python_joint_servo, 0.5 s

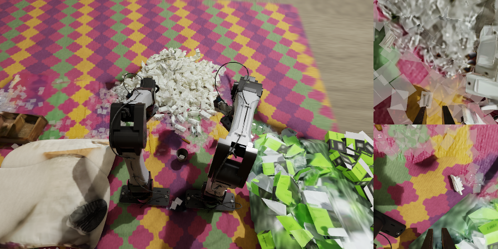R joints -15 86 80 -85 0 -55, 240 -197 172, -1 0 -100, 65 -76 -1, 11. L joints 3 103 65 -41 -12 -51, 357 186 35, 18 22 -96, 82 -57 3, 19. Camera -179 -30 907, 51 1 -86, 7 -100 2
right.servo_j([-0.254, 1.505, 1.404, -1.484, 0.006, -0.959])
right.gripper.move(0.011)
left.servo_j([0.049, 1.801, 1.142, -0.708, -0.210, -0.895])
left.gripper.move(0.019)

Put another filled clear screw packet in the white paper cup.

left.servo_j([0.081, 1.771, 1.093, -0.659, -0.173, -0.709])
left.gripper.move(0.028)
